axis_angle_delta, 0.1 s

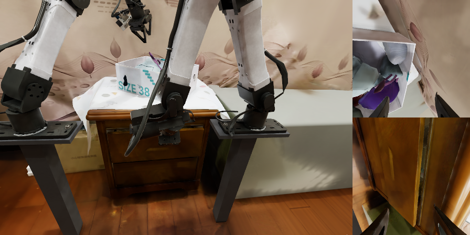R 80 -48 192, 74 3 -67, 67 5 74, 60. L 449 21 466, 38 -32 -87, 82 -31 48, 60. Camera -410 -2 523, 86 -14 -49, -13 -99 6

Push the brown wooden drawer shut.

done
